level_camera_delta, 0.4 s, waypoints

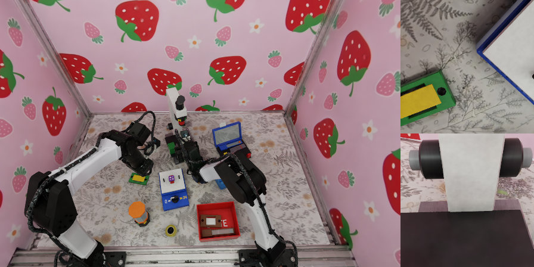R -84 811 614, -32 34 88, 94 0 34, 60. L -229 760 444, 10 98 15, 82 0 -57, 42. Camera 884, 0 77 64, 100 1 0

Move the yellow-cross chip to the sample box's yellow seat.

R502504502499498499501 L500500500500500500499
